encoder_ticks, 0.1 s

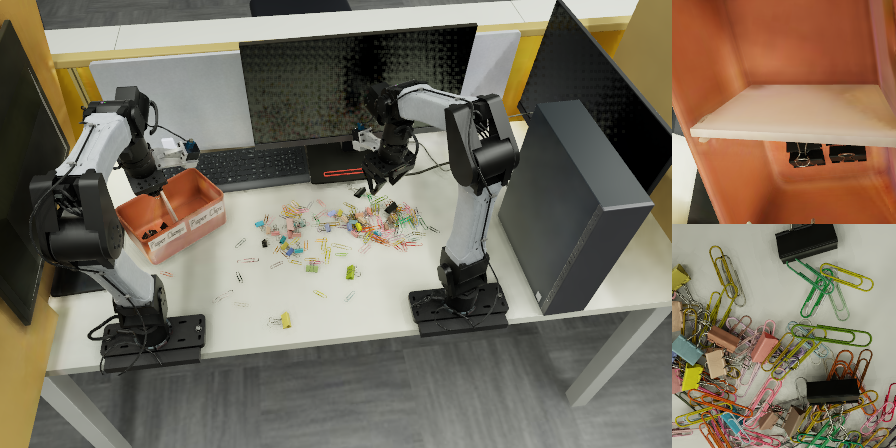R joints 19 94 70 -63 -6 -12, 278 -197 99, 1 12 -99, 51 -86 -10, 57. L joints -3 76 66 -66 -1 66, 265 300 162, 24 1 -97, -91 -35 -23, 13. Camera -559 16 977, 64 -8 -76, -12 -99 0
2261,3121,2840,1335,1978,1911,57,2013,2913,2796,1295,2031,2801,13

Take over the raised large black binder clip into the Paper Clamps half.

2254,3146,2836,1330,2063,1787,58,2102,3013,2752,1383,2029,2732,0
